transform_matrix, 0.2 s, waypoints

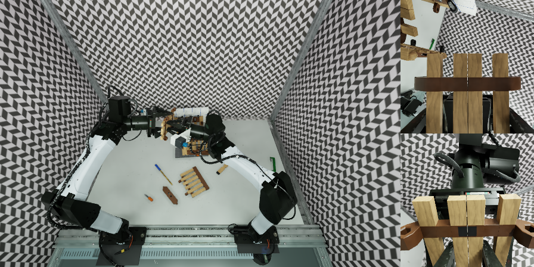R 320 73 410, 19 97 13, 33 -19 92, 25. L 351 75 399, 30 -91 -29, 33 -19 93, 71. Camera -113 -59 887, 63 1 -77, 0 -100 -1
right matrix: -0.925 0.331 0.186 0.320 0.128 -0.189 0.974 0.073 0.357 0.925 0.132 0.410; gripper: 0.025
left matrix: 0.896 0.325 0.301 0.351 0.373 -0.185 -0.909 0.075 -0.240 0.927 -0.287 0.399; gripper: 0.071

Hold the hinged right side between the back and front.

right matrix: -0.928 0.322 0.187 0.320 0.130 -0.192 0.973 0.072 0.349 0.927 0.136 0.412; gripper: 0.000
left matrix: 0.896 0.326 0.301 0.352 0.373 -0.185 -0.909 0.076 -0.241 0.927 -0.287 0.400; gripper: 0.083
